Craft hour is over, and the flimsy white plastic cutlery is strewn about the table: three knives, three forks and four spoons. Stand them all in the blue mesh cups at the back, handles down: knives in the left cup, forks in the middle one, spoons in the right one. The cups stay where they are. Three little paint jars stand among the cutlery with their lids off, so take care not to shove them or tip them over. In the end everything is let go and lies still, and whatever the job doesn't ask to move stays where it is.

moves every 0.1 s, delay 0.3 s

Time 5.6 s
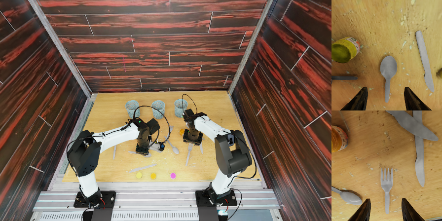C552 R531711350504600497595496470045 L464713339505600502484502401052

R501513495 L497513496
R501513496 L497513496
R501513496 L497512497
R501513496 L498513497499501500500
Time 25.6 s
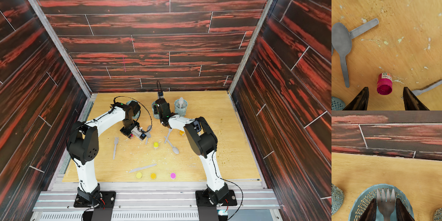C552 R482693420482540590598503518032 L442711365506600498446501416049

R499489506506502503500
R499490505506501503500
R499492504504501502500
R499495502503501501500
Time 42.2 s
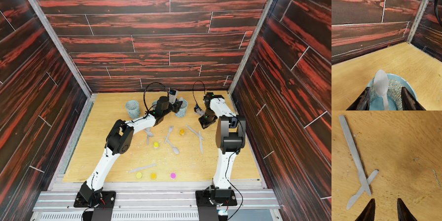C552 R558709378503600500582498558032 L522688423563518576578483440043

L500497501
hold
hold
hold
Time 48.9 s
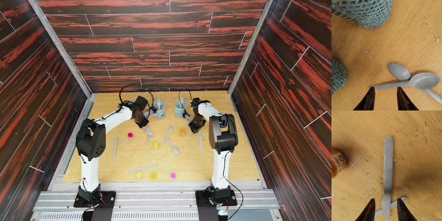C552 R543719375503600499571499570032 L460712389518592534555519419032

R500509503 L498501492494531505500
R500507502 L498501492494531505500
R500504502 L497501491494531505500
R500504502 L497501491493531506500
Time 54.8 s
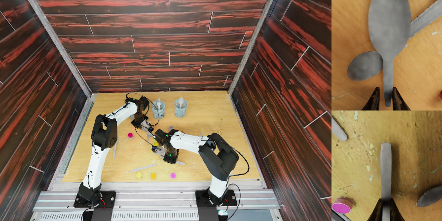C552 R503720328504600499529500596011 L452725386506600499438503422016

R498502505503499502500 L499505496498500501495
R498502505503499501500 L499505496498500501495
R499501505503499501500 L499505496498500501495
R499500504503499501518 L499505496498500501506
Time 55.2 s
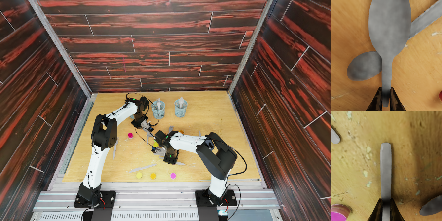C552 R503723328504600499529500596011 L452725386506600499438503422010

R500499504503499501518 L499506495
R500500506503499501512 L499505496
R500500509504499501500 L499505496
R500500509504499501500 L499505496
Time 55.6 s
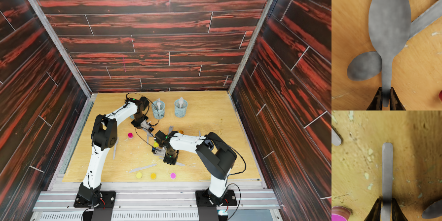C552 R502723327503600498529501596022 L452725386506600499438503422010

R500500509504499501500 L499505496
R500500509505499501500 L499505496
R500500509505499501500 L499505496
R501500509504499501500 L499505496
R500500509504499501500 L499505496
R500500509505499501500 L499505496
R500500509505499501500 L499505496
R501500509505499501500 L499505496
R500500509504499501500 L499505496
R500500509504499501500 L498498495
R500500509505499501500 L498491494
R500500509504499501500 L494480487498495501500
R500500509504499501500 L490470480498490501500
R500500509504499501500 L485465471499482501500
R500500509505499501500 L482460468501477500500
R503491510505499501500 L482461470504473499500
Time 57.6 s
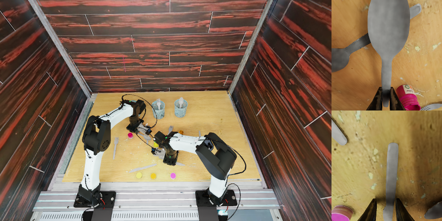C552 R502723326503600498528501596028 L445719372503600493457495410010

R521459518506505502500 L490484492508478498500
R526462518505507500500 L489487492508477498500
R526466516504506500500 L488488489507480498500
R531465519504509500500 L488488491507479498500
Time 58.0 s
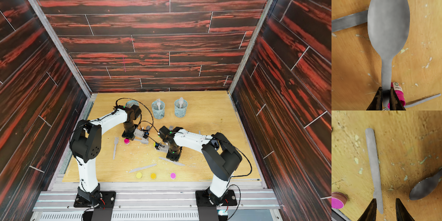C552 R507717330503600498534501594028 L441718361503600494480495402010

R533465520505511500500 L490489494508477498500
R530468517505510500500 L491490495508479498500
R533469519505511500500 L492490497508478498500
R535471519505511500500 L494491500508477498500
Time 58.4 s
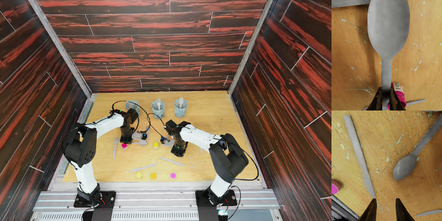C552 R514712335503600497544501590028 L437719354502600495499495400010

R532473518505509500500 L495490503508479498500
R535474519505511500500 L497495506507485498500
R536475520505511500500 L498500509507491498500
R531477518506509500500 L499502509506495498500
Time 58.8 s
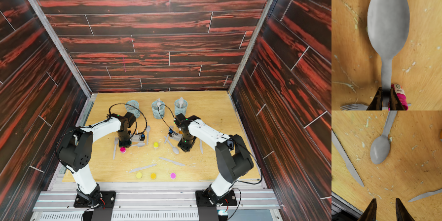C552 R524707340503600497557501582028 L435720349502600497518497402010

R534479519506511500500 L499505508505497498500
R532482517505510499500 L499507507504498499500
R528483516505509499500 L498507506504498499500
R527485515504509499500 L498509506503498499500
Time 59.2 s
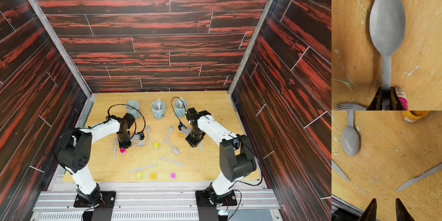C552 R535705345502600497569501573028 L434721350503600500526499404010

R523489513503508499500 L498510506503498499500
R521491511503508499500 L498511506503498499500
R518491510503507499500 L498512505502498499500
R512490508503505499500 L498512505
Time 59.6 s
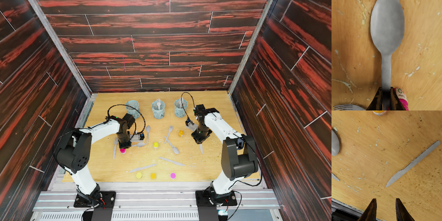C552 R543703349502600498577500564028 L435722350503600501526500404010

R511491509504505499500 L497512503501498500518
R510492509504507499500 L497512500500498501518
R512492509504508498500 L497508499499498501512
R512493510504509498500 L498500504
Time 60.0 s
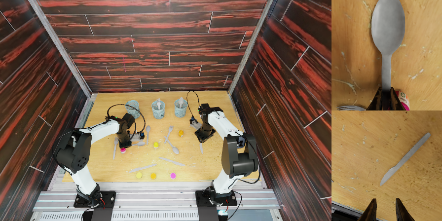C552 R547703351502600497581500559028 L435723351505600504527502404013

R512493511504509498500 L498500504
R511492511504508498500 L498500504
R508490510505505499500 L498500504
R506489509505503499500 L498500504
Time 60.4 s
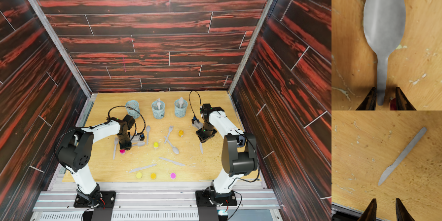C552 R549704351502600496584501554028 L435725350504600502528501404027

R505488508505502499500 L498500504
R505488508505502499500 L498500504
R505488508505502499500 L498500504
R504490507505501499500 L498500504
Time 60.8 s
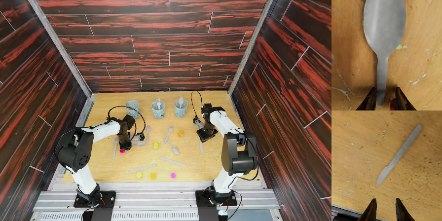C552 R550705352502600495587501550028 L435725350504600502528501404027

R503492504503500499500 L498500504
R502494502 L498500504
R502494501 L498500504
R502496500 L498500504
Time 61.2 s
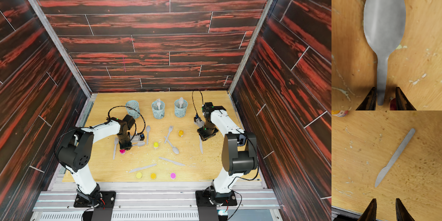C552 R551704353502600497587500549028 L435725350504600502528501404027

R501497500 L498500504
L498500504
L498500504
L498500504
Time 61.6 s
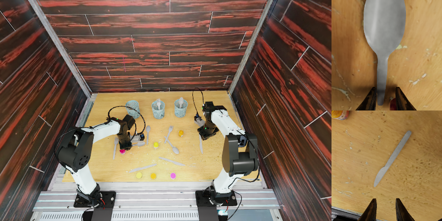C552 R551702354502600500587498549028 L435725350504600502528501404027

L498500504
L500489505
L502479505
L514466509
L526454515503499500500
L533460517504500499500
L528474511
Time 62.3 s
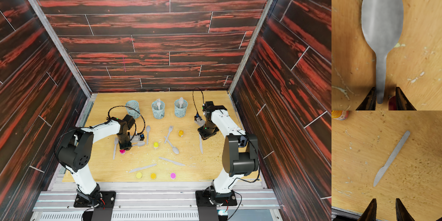C552 R552702354503600500587498549028 L435724350503600500528499404028

L518488504
L513492504499497502500
L512489507
L512489509503498499524
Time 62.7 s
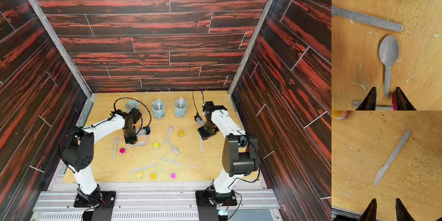C552 R552702354503600500587498549028 L445714354505600503527502404028

L510490509503498499524
L509492509503499499512
L510493510503499499500
L511493510504499499500
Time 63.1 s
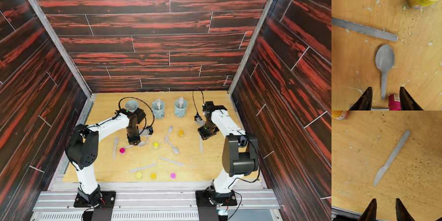C552 R552702354503600500587498549028 L448715354503600501528500404045

L511492510504499499500
L508491509504499499500
L505490510504499499500
L503490509504499499500
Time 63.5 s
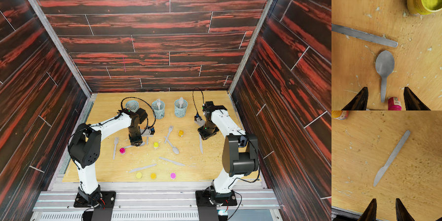C552 R552702354503600500587498549028 L450716355503600500528500404051

L503490509504499499500
L503490509504499499500
L503490509504500499500
L502492508503500499500
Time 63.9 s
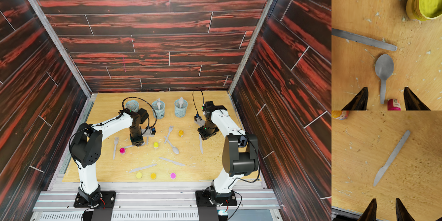C552 R552702354503600500587498549028 L451716355503600500529500404051

L500494505
L499497502
L498498501
L498498501
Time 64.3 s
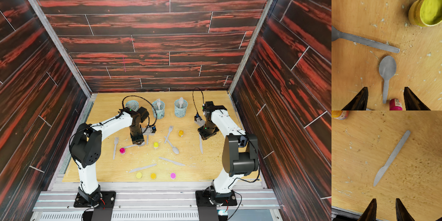C552 R552702354503600500587498549028 L453714357504600503529501404051

L499498501
hold
hold
hold
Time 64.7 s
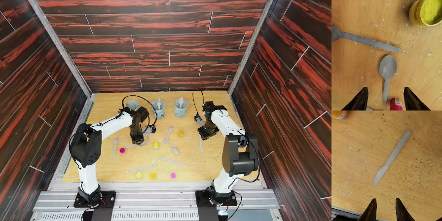C552 R552702354503600500587498549028 L452714357504600503529502404051

hold
L491497495
L482495489
L470492481
L463490478
L465490480
L470494482501501499505
L475498484501502500505
L478500485
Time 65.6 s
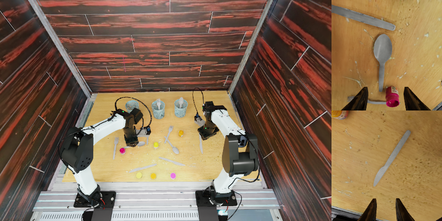C552 R552702354503600500587498549028 L444711351503600503530502405051

L482501488
L486501491
L488503492
L489504492
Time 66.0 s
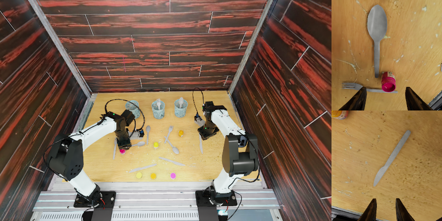C552 R552702354503600500587498549028 L436709347503600503530502405055

L490505492
L490504493
L490505494
L491505494
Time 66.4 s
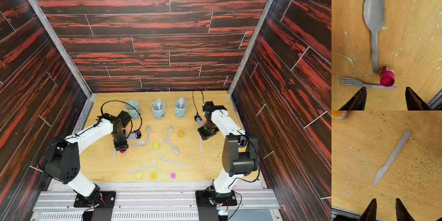C552 R552702354503600500587498549028 L432709345503600503529502404055

L494504495
L496503496
L497503497
L497503497
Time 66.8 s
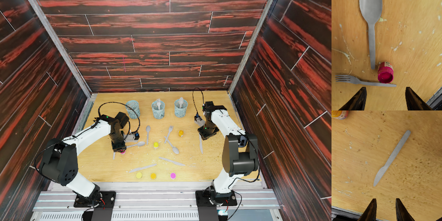C552 R552702354503600500587498549028 L430710343503600503529502404055

L497503497
L498503497
L498502498
hold
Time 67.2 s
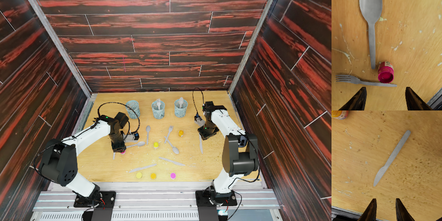C552 R552702354503600500587498549028 L430710343504600504529503404055

hold
hold
hold
hold
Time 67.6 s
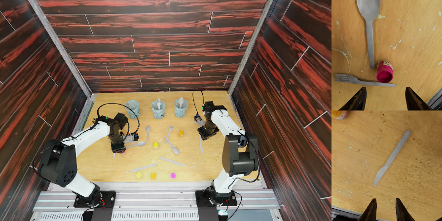C552 R552702354503600500587498549028 L429710343503600503529502404055

L499511501
L498522503
L498530503
L500533504
L501529504
L502522505
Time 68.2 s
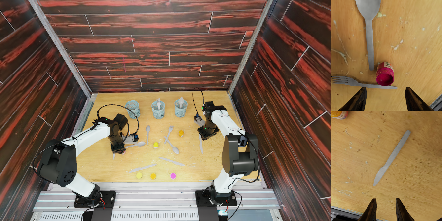C552 R552702354503600500587498549028 L428713343504600504529503404055

L502513505
L502509504
L501508501498500500495
L500508499498500500495
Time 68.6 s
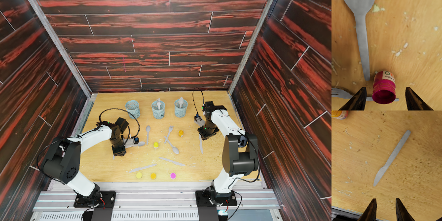C552 R552702354503600500587498549028 L428720343504600504529503404055

L500507498497500500494
L500507498497500501494
L500505499497500500494
L501503500498500500494
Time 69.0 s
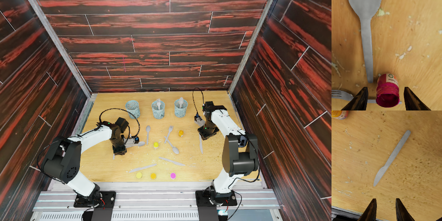C552 R552702354503600500587498549028 L428721344504600506528504404051

L501500501500500500494
L502499502501500499494
L502498502501500499494
L502498501501500499494
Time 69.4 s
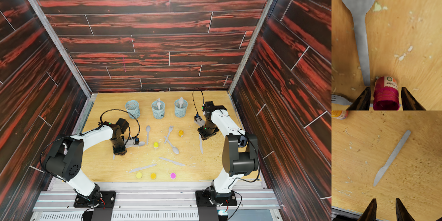C552 R552702354503600500587498549028 L428723343503600503528502404042

L501498501500500499494
L501498501500500500494
L501498501500500500494
L501498501501500500495
